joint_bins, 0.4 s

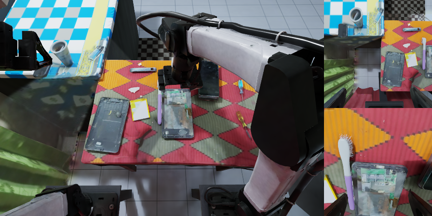R joints 26 115 90 -61 1 22, 354 -54 60, 6 3 -100, 8 -100 -2, 88. L joints 12 78 98 -85 6 11, 276 272 295, 44 -1 -90, -1 -100 1, 92. Camera 52 -1 552, 42 0 -91, -1 -100 0

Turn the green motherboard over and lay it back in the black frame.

129 135 125 132 128 129 242 128 128 128 128 128 128 255
